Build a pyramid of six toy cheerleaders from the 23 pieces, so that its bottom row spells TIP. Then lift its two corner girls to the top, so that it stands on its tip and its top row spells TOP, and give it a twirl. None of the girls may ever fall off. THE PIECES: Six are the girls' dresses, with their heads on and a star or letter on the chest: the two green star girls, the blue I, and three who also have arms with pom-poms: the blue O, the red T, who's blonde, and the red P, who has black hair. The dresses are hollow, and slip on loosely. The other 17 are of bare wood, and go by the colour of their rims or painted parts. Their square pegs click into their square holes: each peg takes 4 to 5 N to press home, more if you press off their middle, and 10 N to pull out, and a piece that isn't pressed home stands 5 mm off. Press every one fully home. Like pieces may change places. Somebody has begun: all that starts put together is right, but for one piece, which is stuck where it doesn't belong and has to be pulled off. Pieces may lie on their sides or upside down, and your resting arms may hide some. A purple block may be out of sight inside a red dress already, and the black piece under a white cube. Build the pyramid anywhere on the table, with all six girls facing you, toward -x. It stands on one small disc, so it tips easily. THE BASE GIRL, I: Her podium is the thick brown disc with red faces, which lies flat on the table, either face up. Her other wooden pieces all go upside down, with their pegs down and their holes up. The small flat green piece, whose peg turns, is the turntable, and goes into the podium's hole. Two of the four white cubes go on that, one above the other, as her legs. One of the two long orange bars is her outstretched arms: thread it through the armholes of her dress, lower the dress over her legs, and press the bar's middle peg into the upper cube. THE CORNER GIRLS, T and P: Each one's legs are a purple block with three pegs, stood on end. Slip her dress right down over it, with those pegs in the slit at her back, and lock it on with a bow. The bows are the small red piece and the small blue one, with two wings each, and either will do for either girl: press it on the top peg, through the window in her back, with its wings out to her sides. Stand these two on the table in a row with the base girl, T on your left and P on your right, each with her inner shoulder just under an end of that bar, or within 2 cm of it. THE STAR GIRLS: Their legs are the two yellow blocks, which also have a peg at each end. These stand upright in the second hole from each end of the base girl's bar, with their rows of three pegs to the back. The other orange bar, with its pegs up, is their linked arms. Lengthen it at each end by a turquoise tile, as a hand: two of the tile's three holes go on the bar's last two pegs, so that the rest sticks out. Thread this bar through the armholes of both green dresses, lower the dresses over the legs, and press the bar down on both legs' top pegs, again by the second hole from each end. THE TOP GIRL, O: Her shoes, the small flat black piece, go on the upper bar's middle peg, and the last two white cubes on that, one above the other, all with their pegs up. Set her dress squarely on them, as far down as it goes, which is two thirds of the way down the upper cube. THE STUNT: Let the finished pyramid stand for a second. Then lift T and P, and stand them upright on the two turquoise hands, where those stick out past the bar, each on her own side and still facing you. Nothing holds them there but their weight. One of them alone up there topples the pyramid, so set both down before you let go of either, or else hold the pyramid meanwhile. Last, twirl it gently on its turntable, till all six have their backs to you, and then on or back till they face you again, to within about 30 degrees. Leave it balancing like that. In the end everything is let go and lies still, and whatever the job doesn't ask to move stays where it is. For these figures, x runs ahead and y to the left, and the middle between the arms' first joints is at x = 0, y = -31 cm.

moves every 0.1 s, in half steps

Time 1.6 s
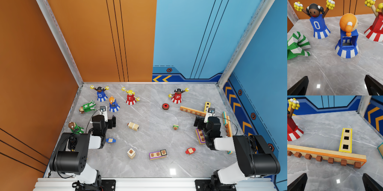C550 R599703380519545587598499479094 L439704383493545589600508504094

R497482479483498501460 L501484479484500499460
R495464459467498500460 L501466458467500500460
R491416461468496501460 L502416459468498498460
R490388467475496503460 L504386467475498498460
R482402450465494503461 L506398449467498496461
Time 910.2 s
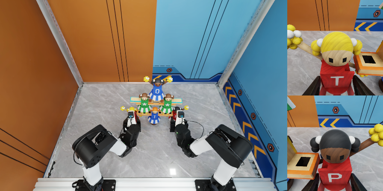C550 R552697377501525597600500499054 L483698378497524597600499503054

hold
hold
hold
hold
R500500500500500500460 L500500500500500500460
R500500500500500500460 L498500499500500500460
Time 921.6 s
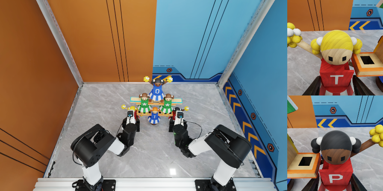C550 R551697377505524597600500494053 L484698379506525597600498494054

R500500500500500500460 L502500501502500501460
R500500500500500500460 L500498500500500500460
R500500500500500500461 L500498500500500500461
R500500500500500500461 L500500500500500500461
R500500500500500500461 L500500500500500500461
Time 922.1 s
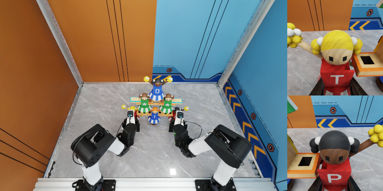C550 R551697377505524597600500494040 L484698379506525597600498494040

hold
R500496500502496501490 L497496501
R500492500503492502490 L494494501
R504492498503492502490 L490492501
R509492494503492502490 L486490500502500501490
R516494494503494502490 L481492500
R523492493 L477492499502502501490
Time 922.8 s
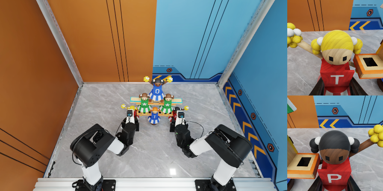C550 R552697377501524597600501498040 L483698380507525596600498493040

R530492493 L469490497
R533492493 L464490494
R539492491 L459490493
R542490489501498498490 L459488493
R548494488499498497490 L458494492501502503490
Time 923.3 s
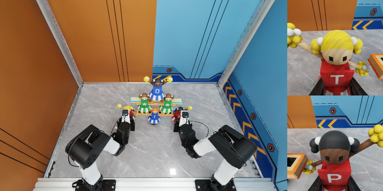C550 R558697377500524597600502499040 L476698380507526596600498493040

R549498486498498496490 L457498489498502503490
R548498481493500493490 L457494482494502506490
R546498472489500491490 L455488474491502506490
R549486465487502491490 L452476467490500508490
R549476460487502491490 L454464468491498506490
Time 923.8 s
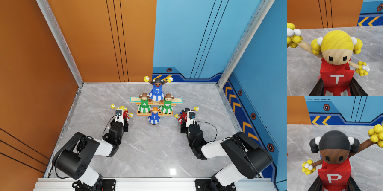C550 R568696374503529596600498498040 L466696377505531595600501495040

R543458454490504494490 L464452460492496505490
R539450449492506495490 L468450449492496505490
R526448436490508494490 L479446437494494506490
R520448427491510492490 L485444431494494506490
R515442424493512493490 L489442429494492506490
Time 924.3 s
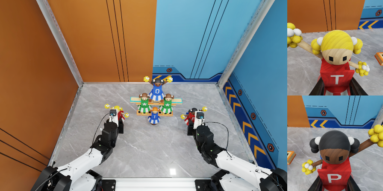C550 R572682364504530595600496497040 L462683367503533594600503495040

R513430428497512493490 L489434431497490505490
R500404436505508503490 L502400442508494495490
R489384443514502511490 L511374450520498487490
R493412462512504510490 L506400468519498486490
R507446478509508508490 L496436483512494489490
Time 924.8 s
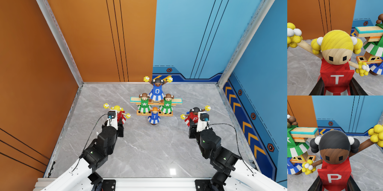C550 R567665353498524597600499502040 L466667357508527596600501491040

R517480492502510504490 L490472496506492494490
R516488494502510504490 L491480499506492494490
R512482496506508506490 L494474501507494493490
R511476498507508507490 L494470501508494491490
R510474499507506507490 L496470502508494491490
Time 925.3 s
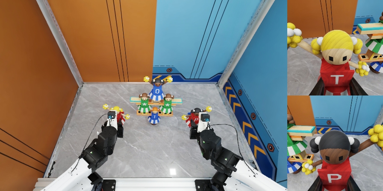C550 R568665352501526597600498500040 L465668356506530595600503493040

R508476498507506507490 L496466502511494490490
R508474498509506508490 L496464502512496489490
R508474498509506508490 L496462502512494489490
R508474498509506508490 L499462502512496489490
R507476500507506507490 L499462502512496489490
R507476500507506507490 L496462502512496489490
R507476500507506507490 L496462502512496489490
R508474498509506508490 L499462502512496489490
R508472498509506508490 L499462502512496489490
R508474498509506508490 L499462502512496489490
R508474498509506508490 L499462502512496489490
R507474500509506508490 L499462502514496490490
R507474500507506507490 L496462502513496491490
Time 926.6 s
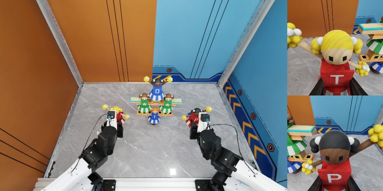C550 R568665352501526597600498500040 L465668356505529595600502494040

R507476500507506507490 L498466503511496490490
R508474498509506508490 L501470503510498492490
R508472498509506508490 L501474503509498494490
R508474498509506508490 L501474503509498494490
R507474500509506508490 L501474503509498494490
R507474500509506508490 L501476503509498494490
R507474500509506508490 L501476503509498494490
R508474498509506508490 L501476503509498494490
R508474498509506508490 L501476503509498494490
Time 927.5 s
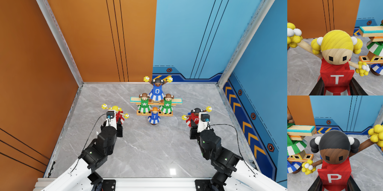C550 R568665352501526597600498499040 L464666356504528596600501495040

R507476500507506507490 L501476503509500494490
R504480500507506507490 L501478503507500493490
R504480500507504507490 L502482501505500496490
R504478500507504507490 L503486502
R503478499507504507490 L502490501
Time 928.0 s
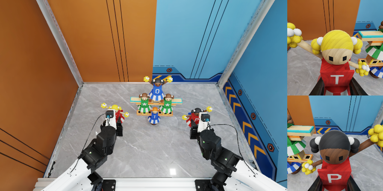C550 R569665352502526597600498499040 L464664356505526597600500495040

R503480499507504507490 L502492501
R503478499507504507490 L502494501
R503478499507504507490 L500494500
R503478499507504507490 L500494500
R503478499507504507490 L502494501
R503478499507504507490 L502494501
R503478499507504507490 L500494500
R503478499507504507490 L500494500
R502480501507502507490 L502494501
R502482501506502506490 L502494501
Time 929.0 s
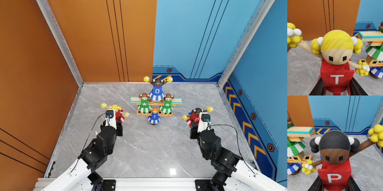C550 R569664352503525597600498497040 L464664356505526597600499495040

R502484501504502505490 L500494500
R502486501504500505490 L500494500
R500488500 L500494500
R500490500 L502494501
R500492500 L502496501
R500492500 L500496500
R500492500 L500496500
R500492500 L500496500
R500492500 L500496500
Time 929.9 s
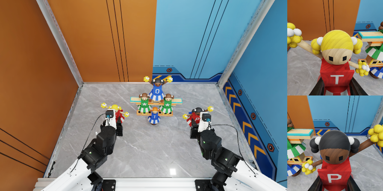C550 R569663352503524597600499497040 L464664356505526597600499495040

R500492500 L502496501
R499494502 L502496501
L500496500
L502496501
L500496500
R498476496495502497490 L500476496496496502490
R498452492491506492490 L501454491491494506490
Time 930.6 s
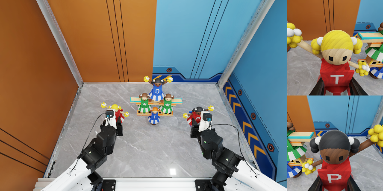C550 R569662352503523597600500497040 L464663356504526597600499496040

R492422490493506493490 L509424489491494506490
R489418488494504491490 L514418490491496506490
R486432496491504487490 L517430496491498506490
R483440504490502486490 L519440503490498508490
R479446515491502487490 L523448512490498508490
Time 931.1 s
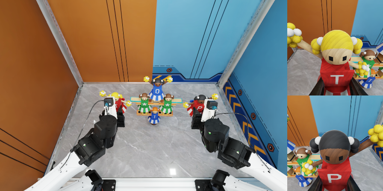C550 R563636352502520598600504497040 L470637356506522597600495495040

R475448520492500490490 L529450521490500508490
R473454528494500491490 L529454528493500507490
R472454532495498492490 L532456532494502506490
R473470539496498495490 L530472538497502505490
R472490548495496492490 L532488547497502505490
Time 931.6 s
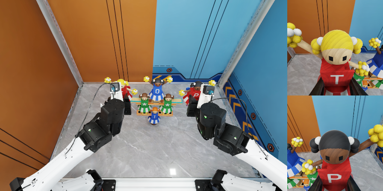C550 R557623359502519598600506497040 L477624362506521598600495495040

R474510552494496491490 L533508549494504506490
R473512554495496492490 L530512553495504504490
R479506536497496493490 L522506536
R482504529 L518504531
R484504525 L518504528
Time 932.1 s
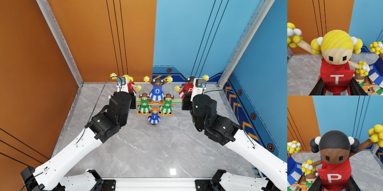C550 R554624368503522598600503497040 L481626370505524597600495496040

R488504523 L515504524
R487510525 L515510524500502504490
R486510522 L515512521
R487510520 L514510523
R487512520 L512510522
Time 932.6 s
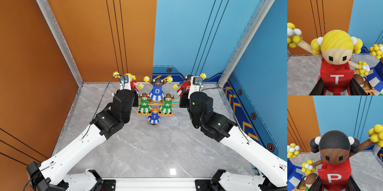C550 R552626371503522598600503497040 L484627374505524597600496496040

R490512520498498496490 L509512520
R491514518 L509512520500502504490
R491516518 L509514520497502505490
R492512512 L508514517497502505490
R495510508 L507512512497504505490
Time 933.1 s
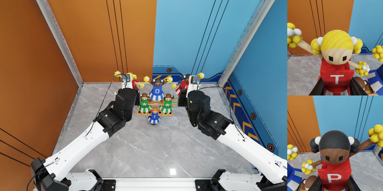C550 R551627374503522598600503496040 L485628376504524597600496497040

R496508507 L503508507498504503490
R497510505 L503506507
R497510505496500495490 L501506506
R497512505496500495490 L504506505
R497512505496500495490 L502506504
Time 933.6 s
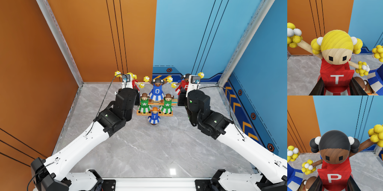C550 R551627374503522598600503497040 L485629376505524597600496496040

R498512503497500493490 L502506504
R498512503496500495490 L504506505
R498512503496500495490 L502506504
R498512503496500495490 L502506504
R499510502497500493490 L504506505
R499510502496500495490 L502506504
R499510502 L504506505
R501510503 L502506504
R501510503 L502506504
R500510500 L502506504
R500510500 L502506504
R500510500 L504506505
R500510500 L502506504
R500510500 L502506504
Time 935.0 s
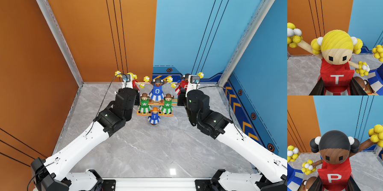C550 R550627374503522598600503497040 L485629377505525597600496496040

R502510501 L502506504
R502508501 L502504504
R500506500 L502504504
L501504503
L502504504
L501504503
L502504504
L502504504
L501504503
L502504504
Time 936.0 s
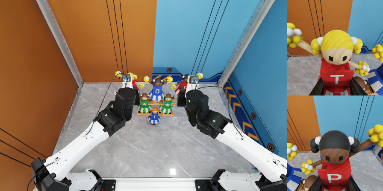C550 R550628374503523597600501497040 L485629377506525597600497495040

L501504503
L501504503
L501504503
L502504504
L502504504
L502504501
L502504501
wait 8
R499502502502500501490 L503506502
R498506503 L503508502502500501490
R496510502 L504514505
R495516504 L505520503
R494522506 L503528502
R494528506 L503532502
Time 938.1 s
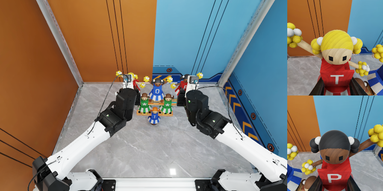C550 R550628375503523597600501496040 L486630378506523597600497495040

R492532505 L504532500
R493532503 L504532500496498502490
R496530502 L503530499495498504490
R496524502 L503524499
R496516502 L499520497
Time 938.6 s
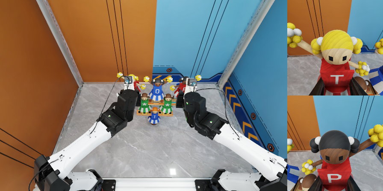C550 R550632375504523597600501496040 L486633378506524597600497495040

R497510501 L499518497
R497512501 L499518497
R497512501 L499518497
R497512501 L498518496
R497514501 L498518496
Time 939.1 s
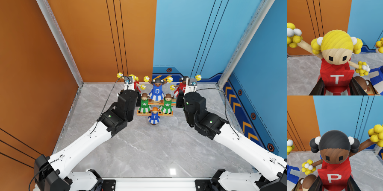C550 R550632375504523597600501496040 L486633378506524597600498495040

R497514501 L497514498
R497512501 L497510498
R497514501 L497508498
R497514501 L498508496
R497514501 L497508498
R497514501 L497508498
R497512501 L497508498
R497512501 L497508498
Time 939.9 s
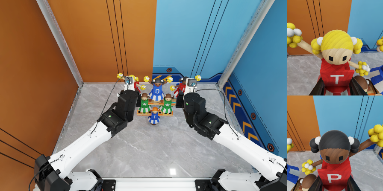C550 R550633375504523597600501496040 L486634378506525597600498495040

R498506499 L497508498
R498504499 L497508498
R498504499 L498508496
R498504499 L497508498
R498504499 L497508498
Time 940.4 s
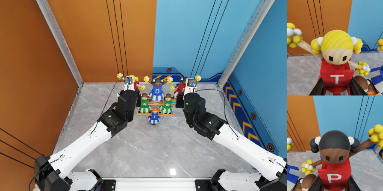C550 R550633375504523597600501496040 L486634378505525597600498495040

R498504499 L497508498
R498504499 L498510499
R498504499 L497508498
R498504499 L497508498
R498504499 L498508499
L499510497
L498508499
L498510499
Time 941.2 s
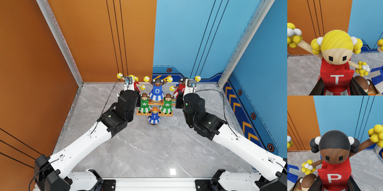C550 R550633375504523597600501496040 L486634378505525597600498495040

L498508499
L498508499
L499508497
R500502500 L499510497
R498504499 L499512497
R499508497498500499490 L499516497
R499510497 L498518496
R501506498 L499518494
R501504498 L499516494
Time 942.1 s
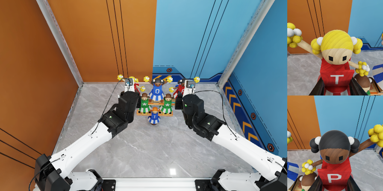C550 R549635375503524597600500496040 L486636378505526596600499496040

L499508494
L499500494
L499500494
L497502493
L496502495
L496502495
L496502495
L496502495
L496502495
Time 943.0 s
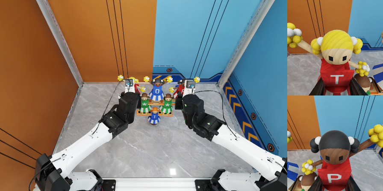C550 R549635375504523597600500496040 L486637378504525597600499496040

L497500493
L499500494
L499498494
L498500496
L498500496
L498500496
L498500496
L498500496
L498500496
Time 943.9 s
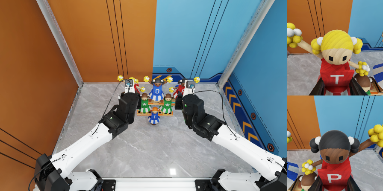C550 R549635375504523597600500496040 L486637378504525597600499496040

hold
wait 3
R500502500
R500506500
R499504502
hold
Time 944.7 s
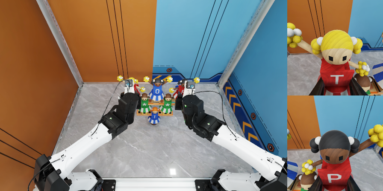C550 R549636375504524597600500496040 L486637378504525597600498496040

hold
hold
R500500500498500499515 L500500500499500502515
R500502500498500499515 L500500500499502502515
R501504498498500499514 L498502499499500502514
R501508498 L497504501
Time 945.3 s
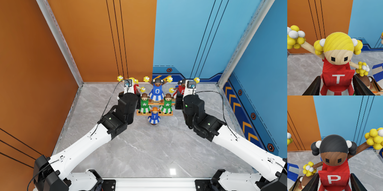C550 R550634375504522598600502496054 L486636377504525597600498496054

R502512489494500494500 L497506493495498504500
R502514482491500492500 L497506486495498504500
R502514475491500492500 L497504479495498504500
R503516473489500491500 L496500476495498504500
R503518473488500490500 L494500475495498504500
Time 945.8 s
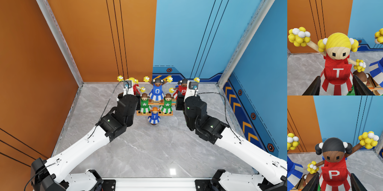C550 R550631371504520598600504496054 L485635374504524597600498496054

R503520476488502490500 L494504480494498506500
R503522481487502487500 L495506485494498506500
R500514478489500491500 L499502483495500504500
R497506475491496492500 L504496479496502502500
R498504480493496493500 L504496483
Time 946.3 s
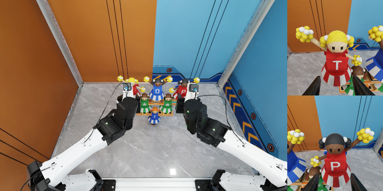C550 R549631368503521598600503496054 L485634370504525597600499496054

R500508488491498492500 L500498493
R502514497490500489500
R499520497490500489500 L501504503
R498524499489498488500 L502504504
R497524498489498488500 L502502504
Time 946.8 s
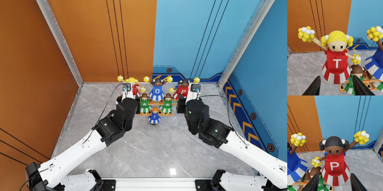C550 R549629366503520598600505496054 L485633368505525597600498496054

R497524498489498488500 L502502504
R498524499490498489500 L502502504
R498522499490498489500 L502504504
R497522501490498489500 L502504504
R497522501490498489500 L502504504
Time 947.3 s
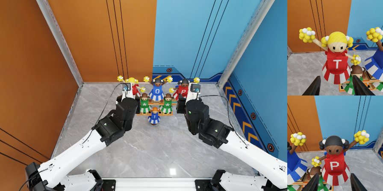C550 R549629366503520598600504496054 L485633368505525597600498496054

R497522501490498489500 L502506504
R497522501490498489500 L502506504
R497522501490498489500 L502506504
R497520501490498489500 L502506504
R496518500491498492500 L504506505
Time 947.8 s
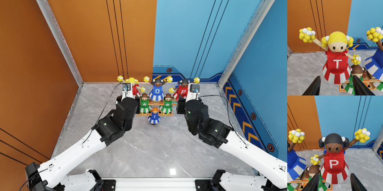C550 R550630366504522598600502496054 L485633368504525597600498496054

R496514500494498494500 L504506505
R496510500 L503506502
R494508501 L503504502
R494508501
R494508501
R494508501 L502504501
R494508501 L502504501
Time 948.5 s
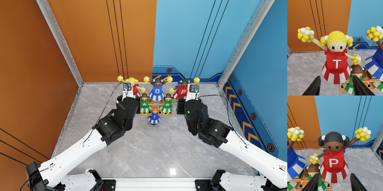C550 R550631366504523597600501496054 L485633369504526597600499496054

R494508501
R497506501
hold
hold
hold
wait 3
